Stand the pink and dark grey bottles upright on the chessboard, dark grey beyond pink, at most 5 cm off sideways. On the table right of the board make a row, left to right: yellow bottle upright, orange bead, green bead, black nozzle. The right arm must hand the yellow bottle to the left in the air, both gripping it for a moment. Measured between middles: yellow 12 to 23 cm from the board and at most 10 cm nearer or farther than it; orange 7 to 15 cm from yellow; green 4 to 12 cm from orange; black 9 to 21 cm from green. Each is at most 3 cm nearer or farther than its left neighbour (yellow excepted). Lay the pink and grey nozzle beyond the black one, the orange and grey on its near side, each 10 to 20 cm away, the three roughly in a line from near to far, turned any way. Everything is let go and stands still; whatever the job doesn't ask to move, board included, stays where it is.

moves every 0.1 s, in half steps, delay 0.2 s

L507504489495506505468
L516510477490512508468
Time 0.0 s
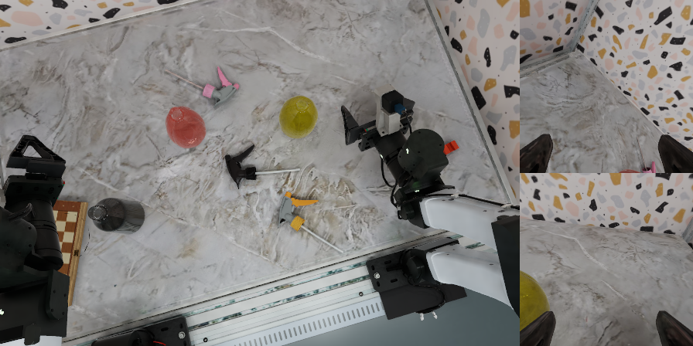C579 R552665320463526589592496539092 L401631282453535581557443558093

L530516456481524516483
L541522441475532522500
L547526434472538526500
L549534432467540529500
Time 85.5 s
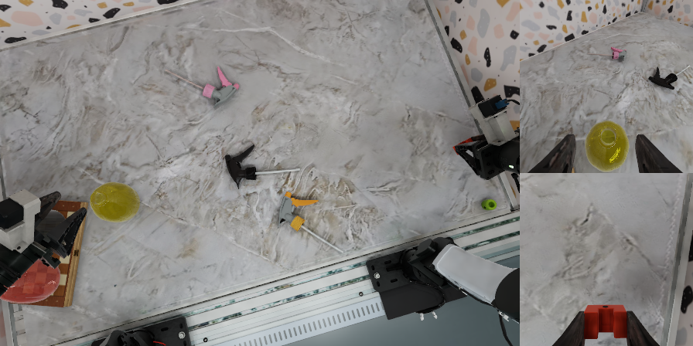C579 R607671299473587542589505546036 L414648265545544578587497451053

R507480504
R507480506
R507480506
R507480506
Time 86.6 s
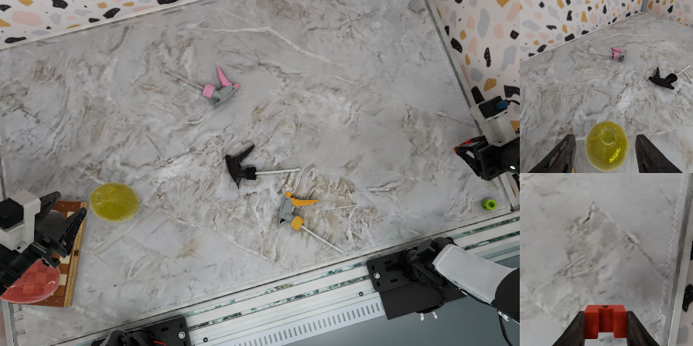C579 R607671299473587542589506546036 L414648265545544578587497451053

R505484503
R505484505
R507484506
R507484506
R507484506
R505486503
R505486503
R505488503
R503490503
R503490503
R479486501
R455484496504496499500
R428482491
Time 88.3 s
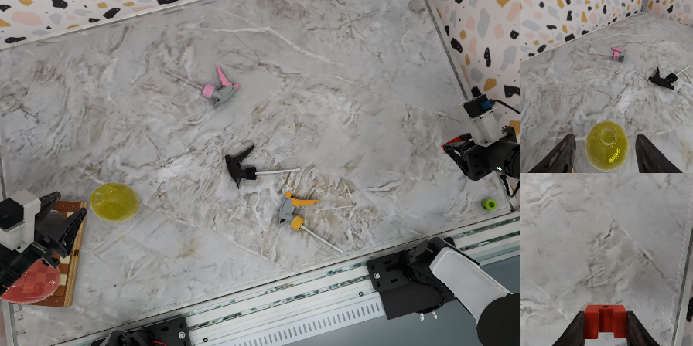C579 R596666299472585545586501551036 L414648265545544578587497451053

R436508483491506502500
R418506480493502502500
R443504482496506501500
R446504485496508501500
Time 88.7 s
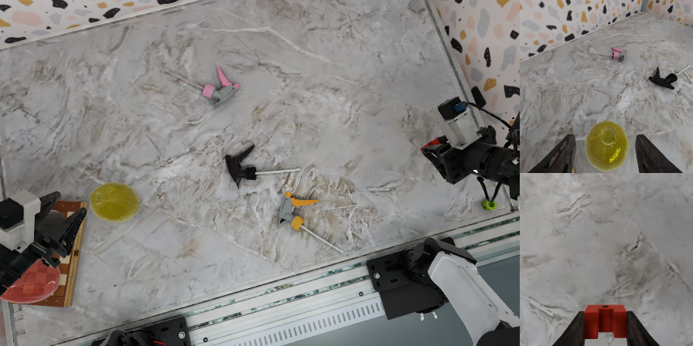C579 R583665297470585542584503554036 L414648265545544578587497451053

R440506486494510498500
R423508486494506498500
R446506492496508499500
R453506498498512499500
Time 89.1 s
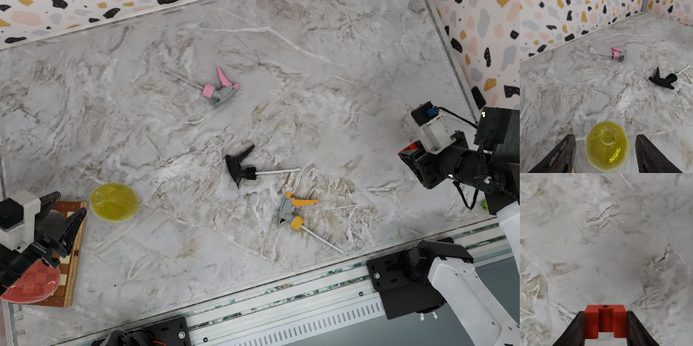C579 R571664294468586540582504558036 L414648265545544578587498451053

R446506500501512498500
R426504497502508499500
R448502502504510499500
R451502505504514499500
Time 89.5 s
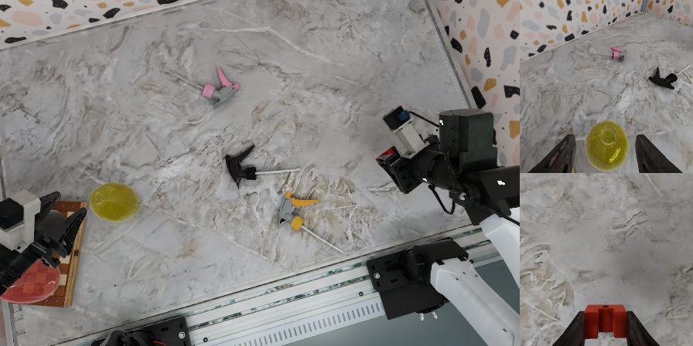C579 R559664291467587537580505560036 L414648265545544578587498451053

R444502508504512499500
R422502504504508499500
R441496511506510500500
R439488519510512503500
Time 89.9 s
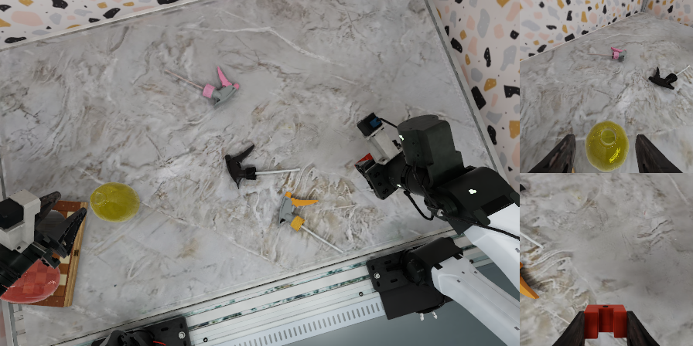C579 R548665288467588534579506561036 L414648265545544578587498451053

R431480525514512504500
R412480520513508506500
R428482520511508505500
R430482521511510507500
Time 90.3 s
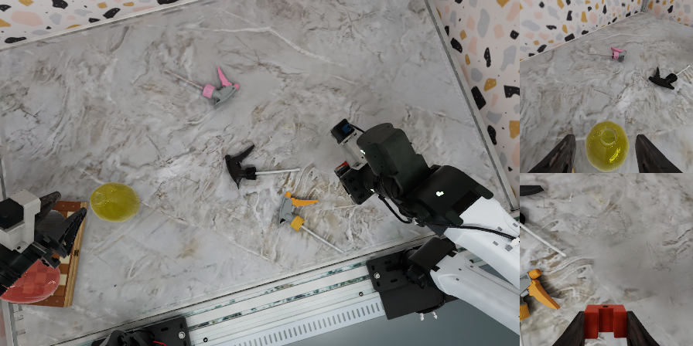C579 R538666286468589532578505563036 L414648265545544578587498451053

R424482519511508505500
R408484512511504505500
R426484515511506507500
R427486518512508507500
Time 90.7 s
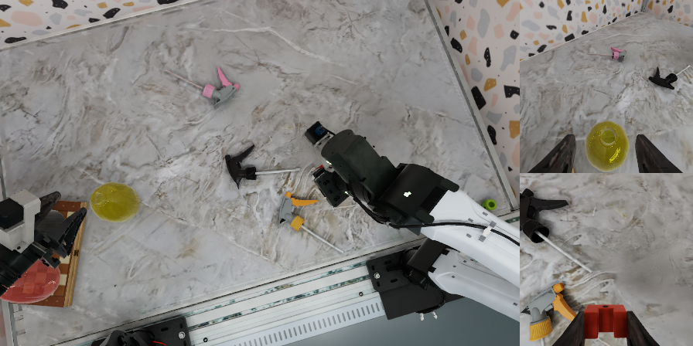C579 R526666285468589532577505564036 L414648265545544578587498451053

R421486516511506507500
R404488511511504505500
R422486512511504507500
R424488513511506507500
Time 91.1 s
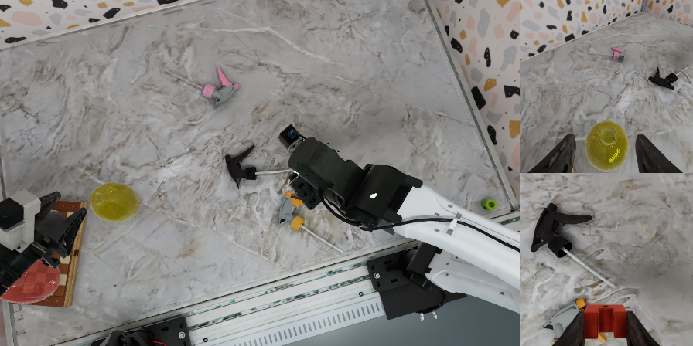C579 R515666284467589532576505565036 L414648265545544578587498451053

R420490512509506506500
R403492507509502505500
R423494508509502505500
R426496507509502505500
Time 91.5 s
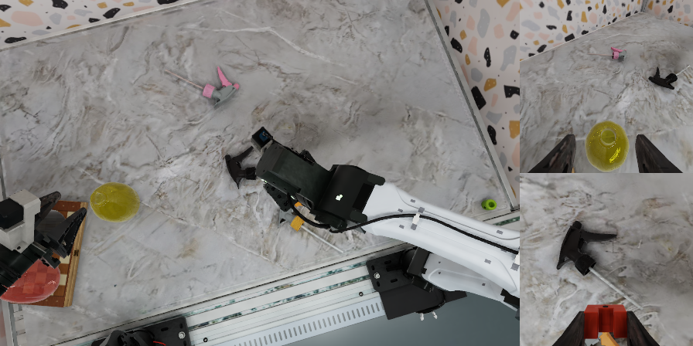C579 R503666283466589532574505567036 L414648265545544578587498451053

R423496508509504505500
R406498504509502505500
R427500503507502504500
R431502504508502502500
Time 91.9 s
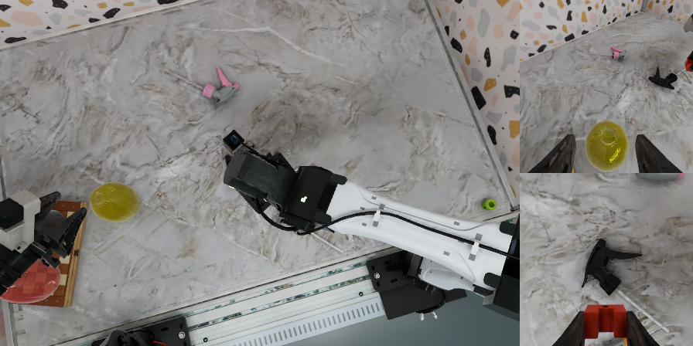C579 R491666282465588531573505568036 L414648265545544578587498451053

R426504505506504502500
R409508500508502502500
R430510500506502502500
R436514497506502500500
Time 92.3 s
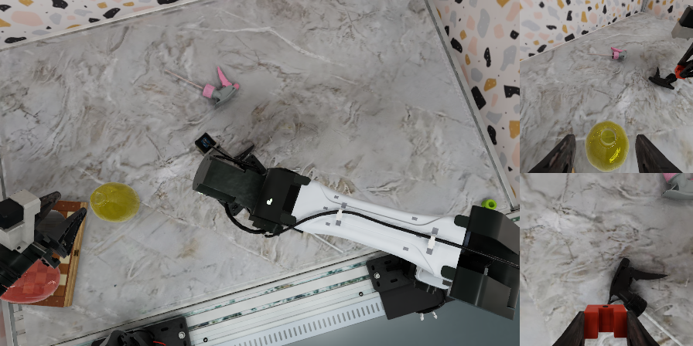C579 R479666281463587531571506570036 L414648265545544578587498451053

R432514500507502498500
R413516499506500500500
R432516498506500500500
R438522498
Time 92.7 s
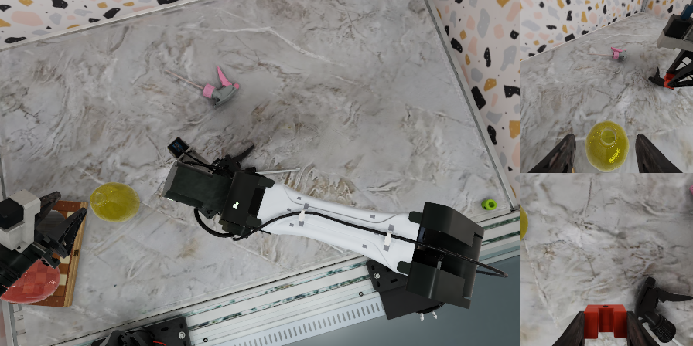C579 R467667280462587530570506571036 L414648265545544578587498451053

R434524499505502497500
R419526499506500500500
R424538496507500498500
R443544497505500495500
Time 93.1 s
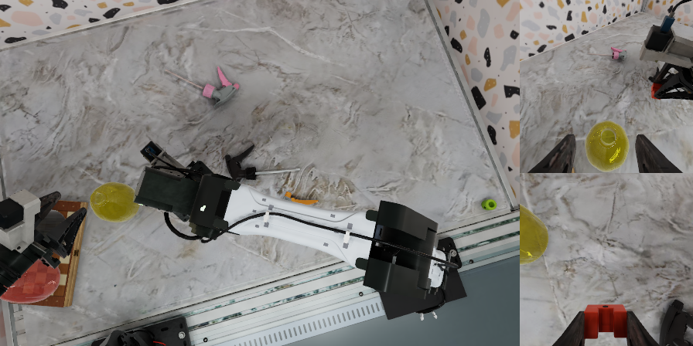C579 R455669279460587530568506573036 L414648265545544578587498451053

R463538500505502495500
R478540504505504497500
R486540507505504497500
R485540508506504500500
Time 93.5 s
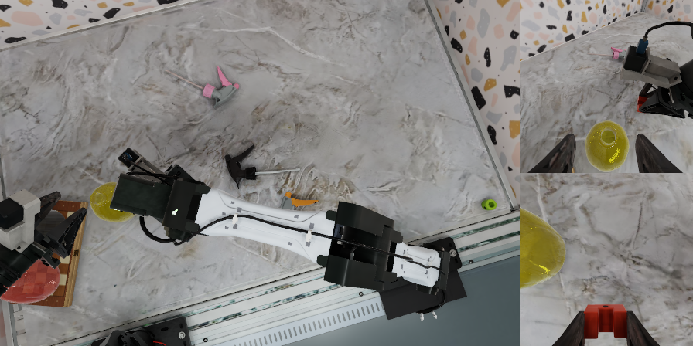C579 R446674277460587529566506575036 L414648265545544578587498451053

R481538507506504502500
R483528508508504502500
R483526508507504504500
R483526508507504504500
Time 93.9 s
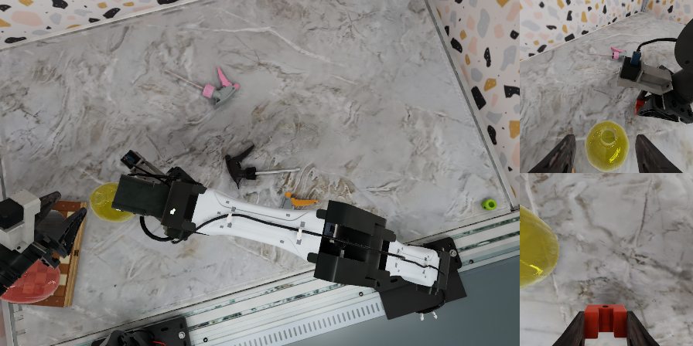C579 R445678278462588528567505574036 L414648265545544578587498451053

R485530508507504504500
R489538510506504502500
R492542508506504500500
R496540507507504498500
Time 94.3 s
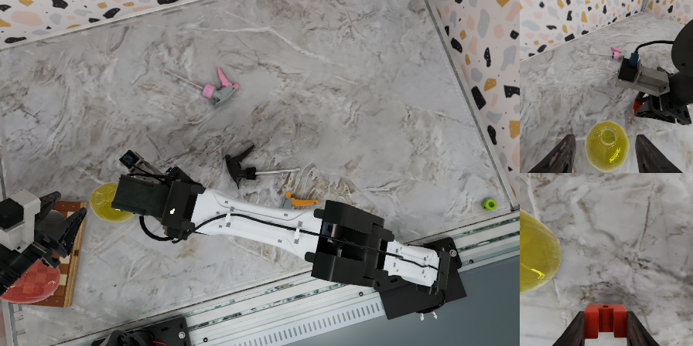C579 R444679278460587529567506574036 L414648265545544578587498451053

R498536506505504497500
R498530506507504498500
R498528506507504498500
R498528506507504498500
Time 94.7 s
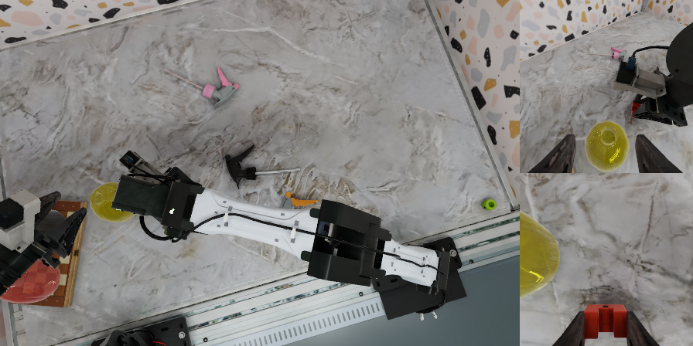C579 R443681278460587529567506574036 L414648265545544578587498451053

R498528506507504498500
R498528506506504500500
R498528506505504497500
R499526504
R499520504
R497512503
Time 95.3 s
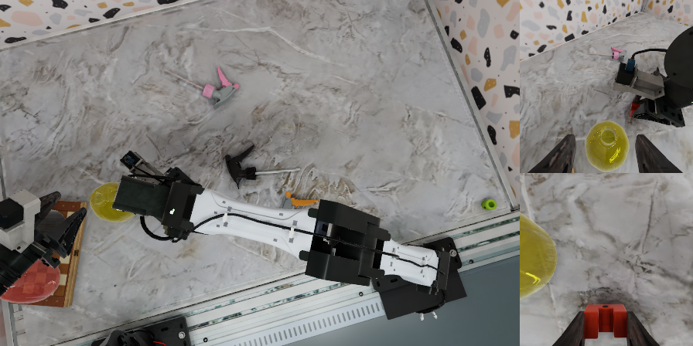C579 R443682278461587529567505574036 L414648265545544578587498451053

R497508503
R497506503
R497506503
R497506503
R497506503
R497506503
R497506503
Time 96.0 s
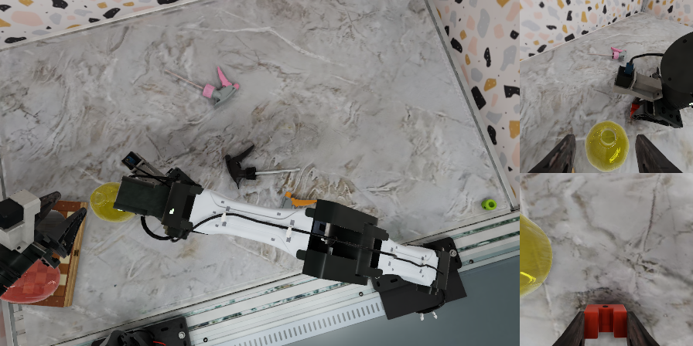C579 R444683278462588529567505574036 L414648265545544578587498451053

R495506503
R495502503
R495498503
R493494502
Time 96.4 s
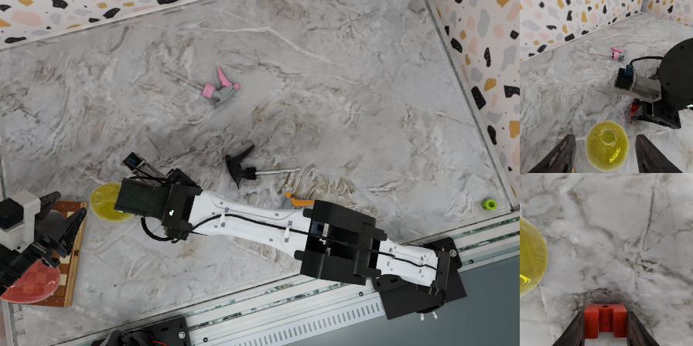C579 R444685279463588531568503573036 L414648265545544578587498451053

R494494500
R494494500
R494494500
R494494500
R494494500
R494494500
R494494500
R496494501
R496496501
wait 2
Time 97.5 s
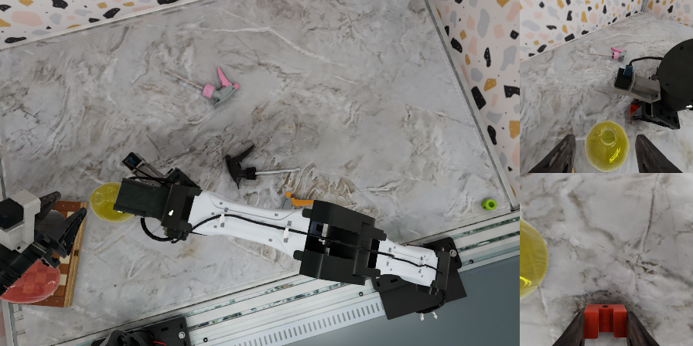C579 R443684279462587531568503573036 L414648265545544578587498451053

hold
hold
hold
R502500501500500500520
R502500501500500500520
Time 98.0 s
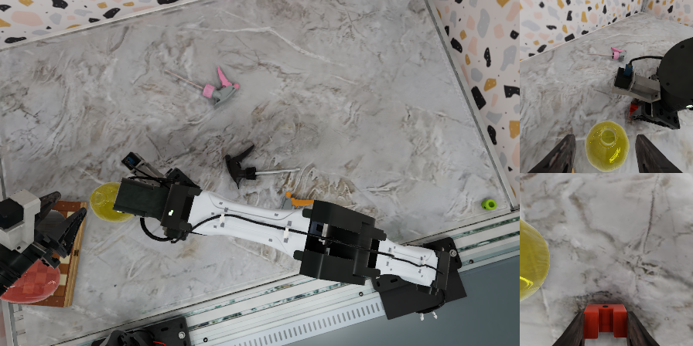C579 R443684279462587531568503573036 L414648265545544578587498451053

R502500501500500500514
hold
hold
hold
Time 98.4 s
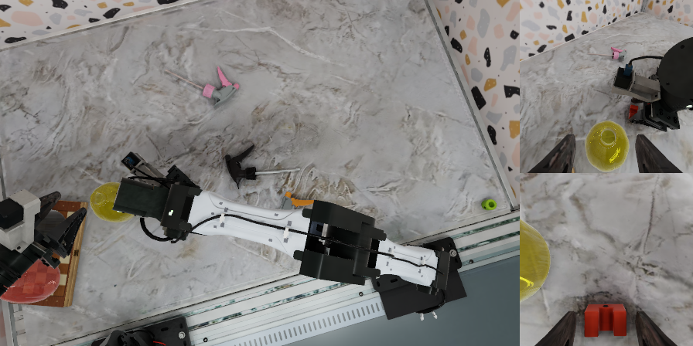C579 R443684279462587531568503573055 L414648265545544578587498451053

R508478494
R513454489
R532414482
R547372478
R570366488501504504500
R587384501500508506500
R603426511500510500500
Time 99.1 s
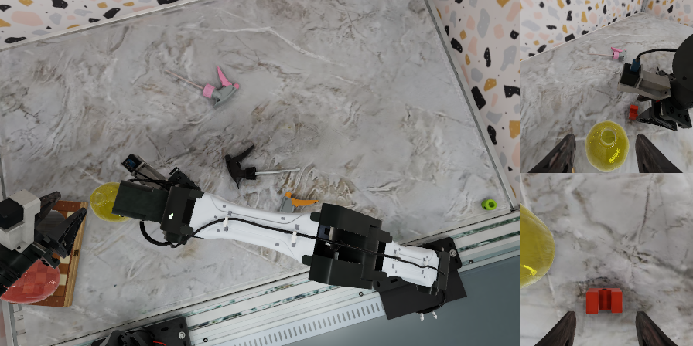C579 R446677276463588531568503574055 L414648265545544578587498451053

R575466512499508498500
R573482522499510498500
R580482528498510499500
R596474530498512501500
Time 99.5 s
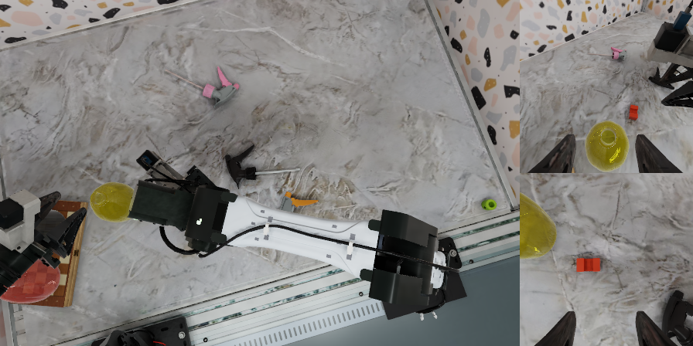C579 R458667275463587532569503572055 L414648265545544578587498451053

R569462527500510506500
R564456525499508510500
R567464522500508508500
R589474522498508506500
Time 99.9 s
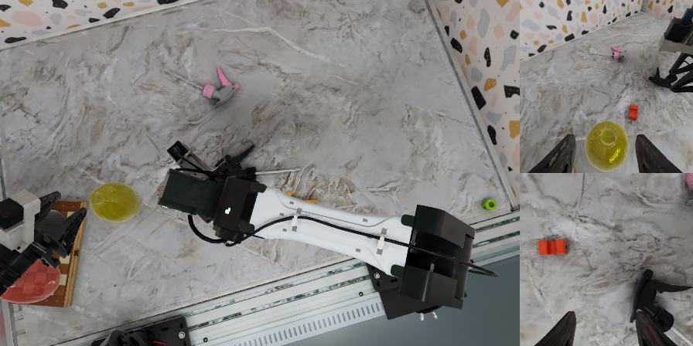C579 R470667279467589533573502568055 L414648265545544578587498451053

R570476519499506504500
R569474514498506506500
R570476510498506506500
R591482510497506503500
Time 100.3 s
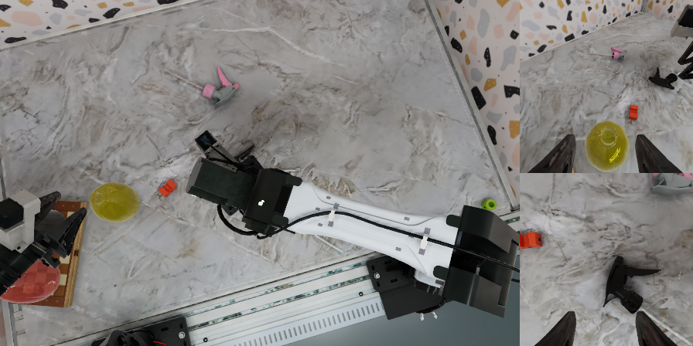C579 R482665282469588535577502564055 L414648265545544578587498451053

R572480511497504503500
R568480508497504505500
R572484503497504503500
R593490500496506501500
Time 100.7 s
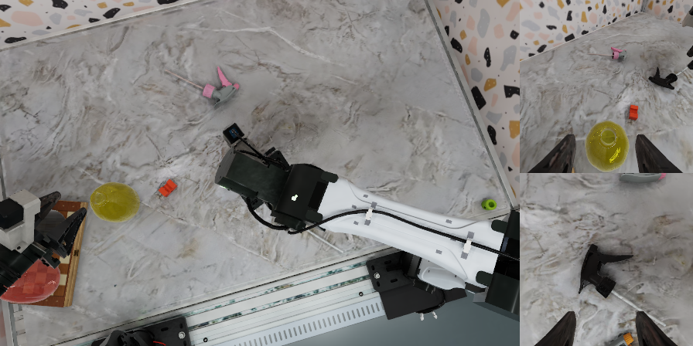C579 R493664285470588536580503560055 L414648265545544578587498451053

R574488501496504501500
R575488497496504501500
R580492495494504500500
R600498492494506498500
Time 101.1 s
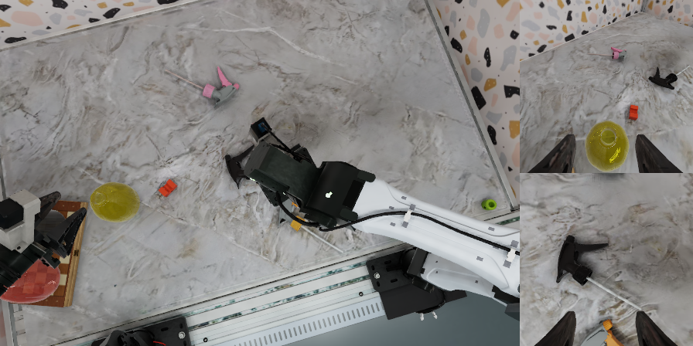C579 R504662286471588537583504555055 L414648265545544578587498451053

R579496492494504498500
R578496488494504498500
R580500486492504498500
R599504485492506498500
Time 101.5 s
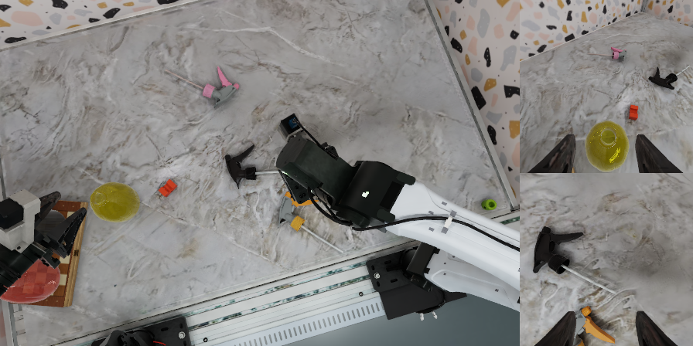C579 R516661287472588538586505551055 L414648265545544578587498451053

R579502484492504498500
R577502481492502498500
R580506480492502498500
R599508479491506495500
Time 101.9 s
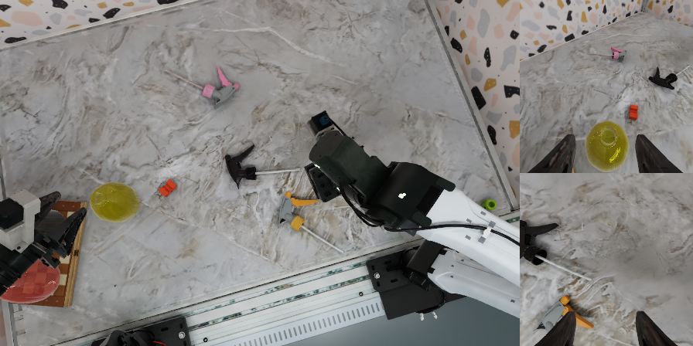C579 R528660287474588539589505546055 L414648265545544578587498451053

R579506478493502496500
R573506476492500498500
R580510474490500497500
R595512472490504497500
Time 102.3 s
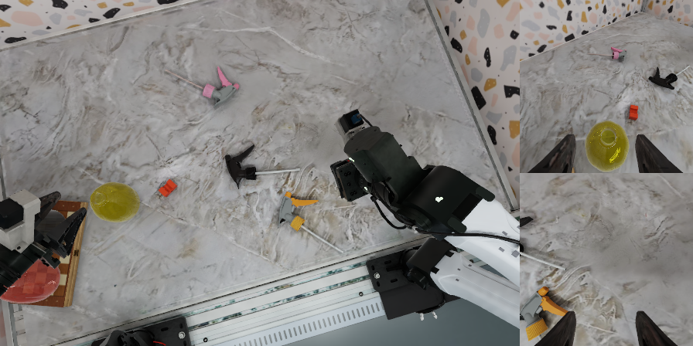C579 R540660287477589540591505540055 L414648265545544578587498451053

R572510472490500497500
R567512468490498497500
R571514467488498497500
R588514466488502497500
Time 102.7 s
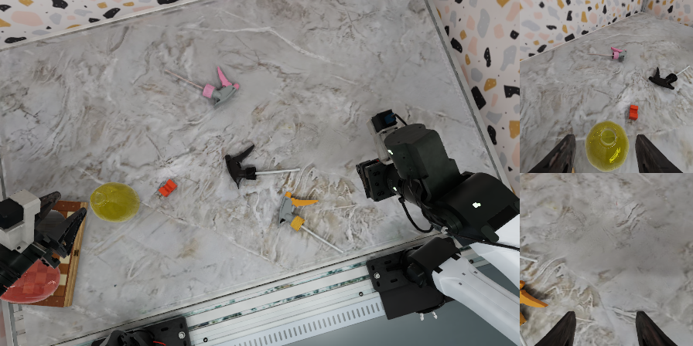C579 R553659287480589542594505534055 L414648265545544578587498451053

R565512466490498499500
R558514462490494499500
R560516460489494501500
R575514460489498501500
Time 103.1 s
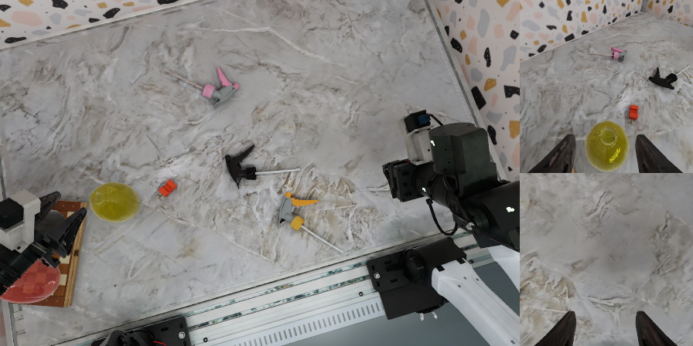C579 R566659286485590542596504527055 L414648265545544578587498451053

R551512464491494502500
R543512462491490504500
R546512461492490506500
R565510459492496506500
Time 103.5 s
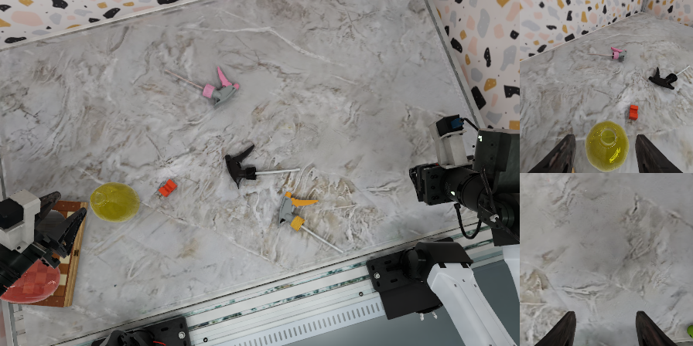C579 R579660283490591540598502520055 L414648265545544578587498451053

R538508467495490505500
R530502467498486506500
R535500468500486508500
R557498464500496508500
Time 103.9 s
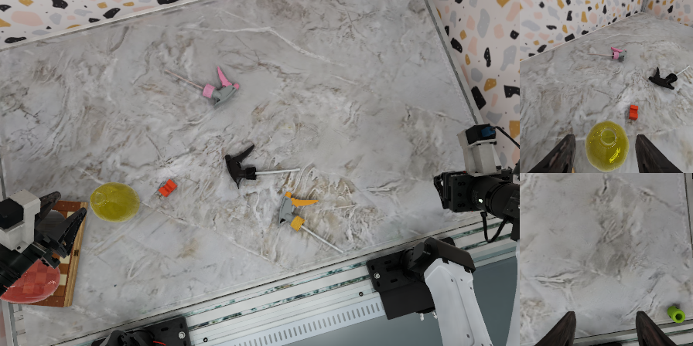C579 R592661279494592538599502513055 L414648265545544578587498451053

R533494476502490507500
R527490476505488505500
R533488471505490505500
R550486462505498505500
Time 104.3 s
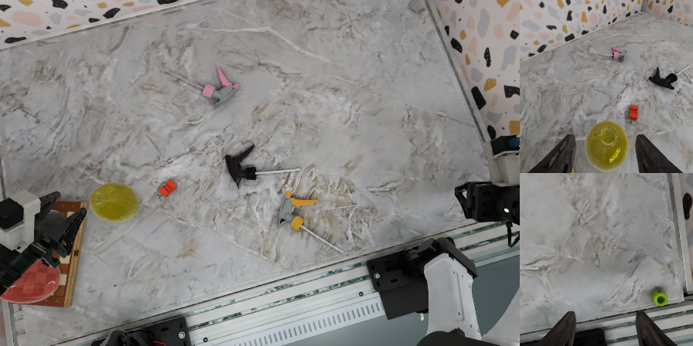C579 R603663274494594534600503508055 L414648265545544578587498451053

R531488475505494503500
R526494474507492504500
R531494469507494504500
R545492462507500504500
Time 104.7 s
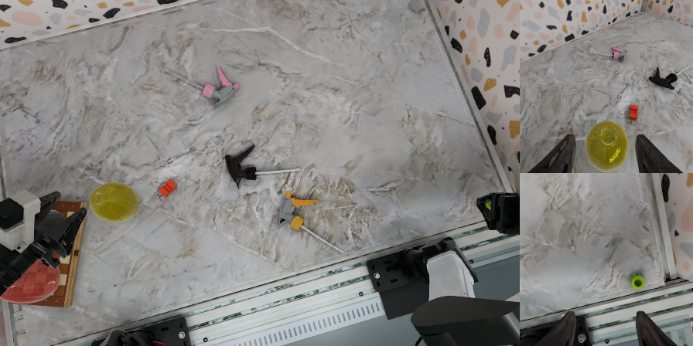C579 R613662268496594533600503503055 L414648265545544578587498451053

R533492476507496504500
R519506493510494503500
R512514503510494501500
R511520507510496503500
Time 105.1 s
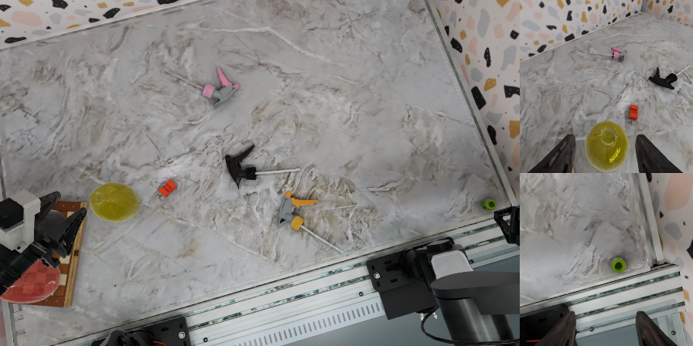C579 R622664261497595531600503499055 L414648265545544578587498451053

R507524506509498505500
R500524506509500506500
R492516506509500506500
R487514509509498506500
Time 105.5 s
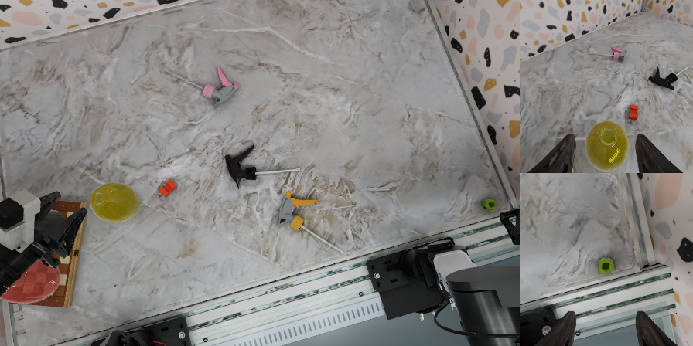C579 R626666261499595531600501500055 L414648265545544578587498451053

R481516509509498506500
R478520511508498508500
R476520512508498508500
R478520513508500508500
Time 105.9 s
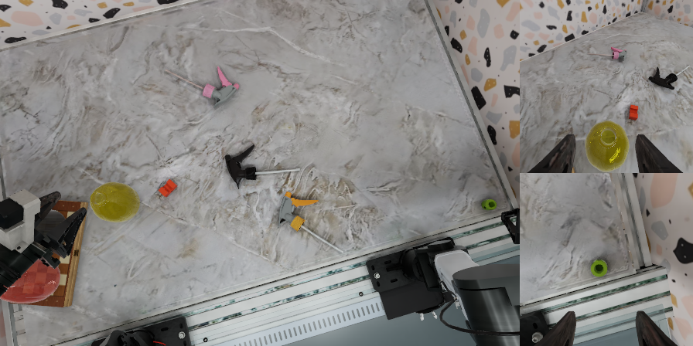C579 R628668261500595532600500499055 L414648265545544578587498451053

R478514513508500508500
R477508510508500510500
R477504510508498510500
R473504507508498510500
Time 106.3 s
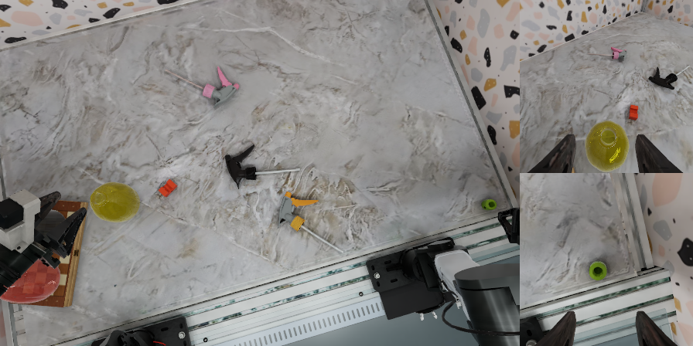C579 R629671262501595532600499499055 L414648265545544578587498451053

R473502507508498510500
R473502507508498510500
R473502507508498510500
R473502507508498510500
R473502507508498510500
R473502507508498510500
R473502507508498510500
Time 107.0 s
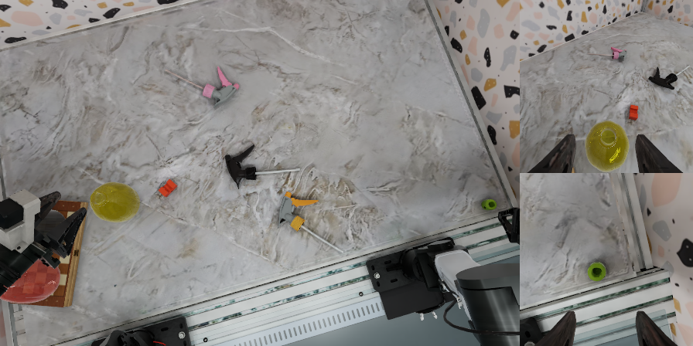C579 R629671262501595532600499499055 L414648265545544578587498451053

R478500504504500507500
R485498502
R491498502
R491498502
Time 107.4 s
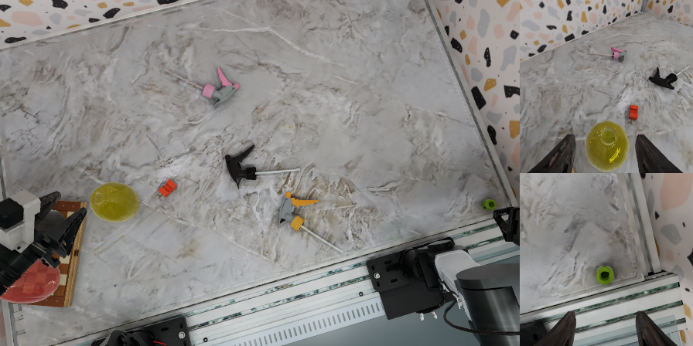C579 R627672263498594534600503500055 L414648265545544578587498451053

R491498502
R493496502
R493496502
R493496502
R493496502
R493496502
R493496502
R494496500
R496498501
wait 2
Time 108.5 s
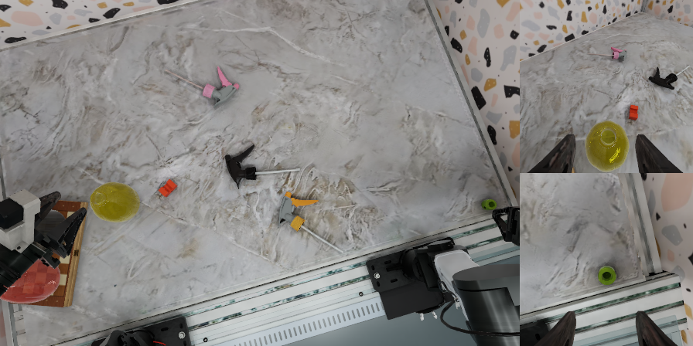C579 R626671263498594535600503500055 L414648265545544578587498451053

hold
R500518506
R501534513
R504546518
R513548522
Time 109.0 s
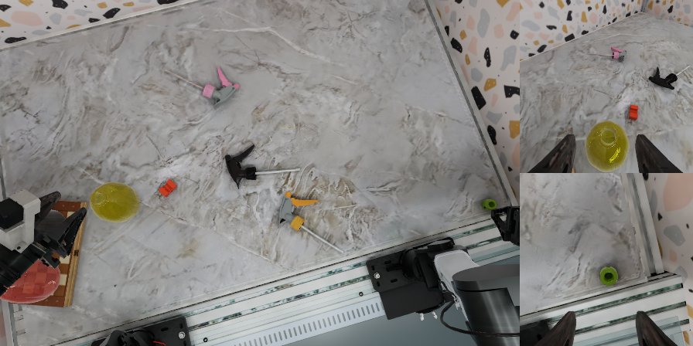C579 R625672263497594535600504500055 L414648265545544578587498451053

R523542523
R527540524500502494500
R528534520500502494500
R526532517500502494500
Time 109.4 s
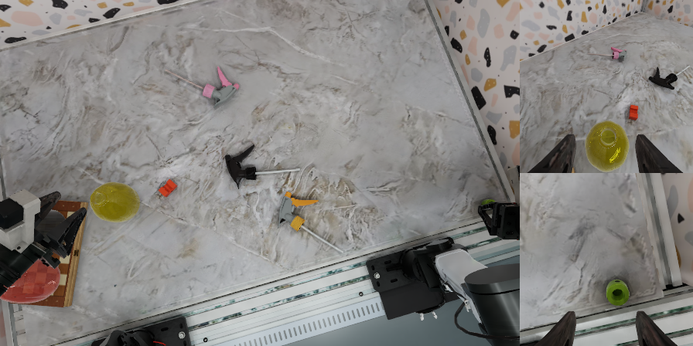C579 R624680266494594534600506501055 L414648265545544578587498451053

R523526508500504494500
R519522505500504494500
R516514502498502493494
R515508500497502495494
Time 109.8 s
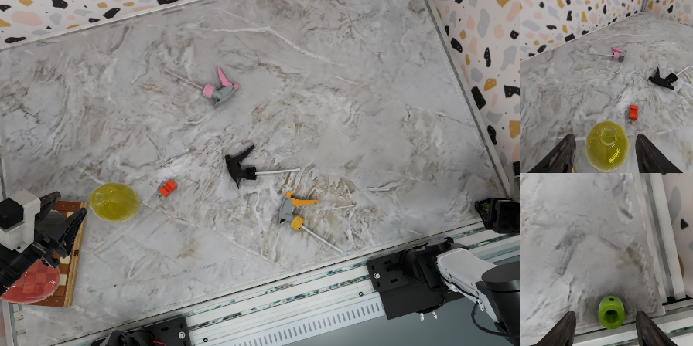C579 R625684268494593535600506500055 L414648265545544578587498451053

R513506499497500495488
R511506497497502497488
R511506497497502497488
R509506496497500497488
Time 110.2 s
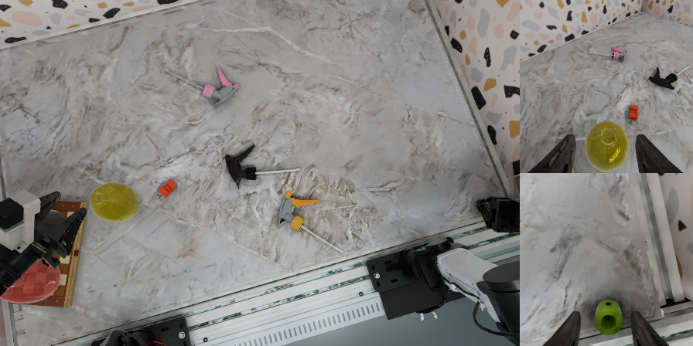C579 R626684269496593536600505500044 L414648265545544578587498451053

R509506496497500497488
R509506496497500497488
R509506496497500497488
R509506496497500497488
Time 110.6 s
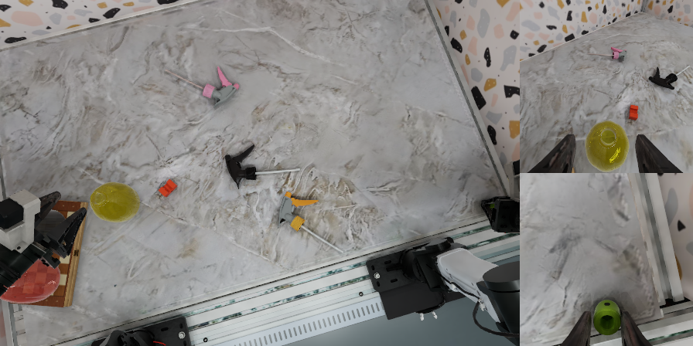C579 R626684269496593536600505500026 L414648265545544578587498451053

R509506496497500497488
R509508496497500497494
R508506494496500499494
R506486491496500499494
